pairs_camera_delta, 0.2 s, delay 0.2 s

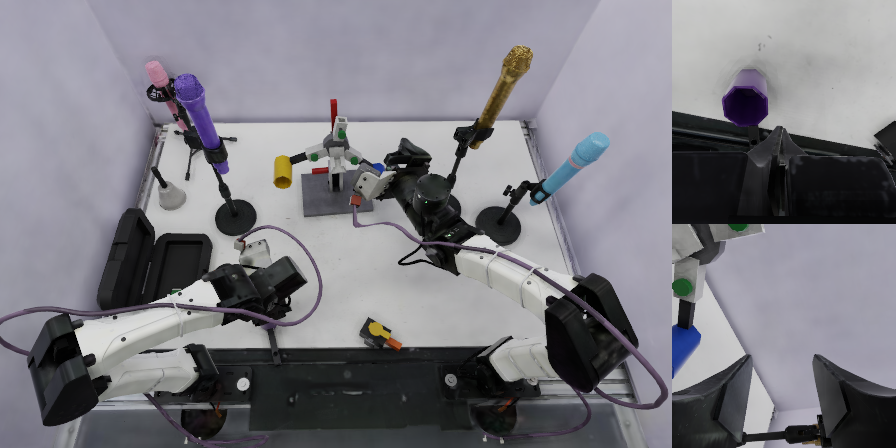R 126 -147 851, -40 -76 51, 34 -64 -69, 55. L -128 184 877, 1 10 99, 94 -34 3, 0. Camera 948, -1 -51 -86

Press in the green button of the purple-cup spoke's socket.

R: grip=-1 | L: position x=-25 y=+11 z=+4 rotation rx=-1.0 ry=-5.8 rz=+4.1
